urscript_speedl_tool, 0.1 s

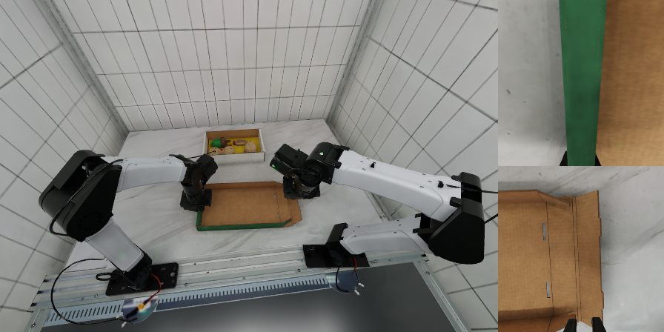R 157 539 357, 5 93 37, 100 -5 0, 11. L -183 655 358, -2 100 1, 100 2 5, 8. Camera 675, 0 75 66, 100 0 0

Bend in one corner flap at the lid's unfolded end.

speedl(in_tool([0.111, 0.012, 0.092, -0.03, -0.37, 0.08]), a=5) # right
rq_move(255) # right
speedl(in_tool([0.000, 0.000, 0.000, 0.00, 0.00, 0.00]), a=5) # left
rq_move(255) # left
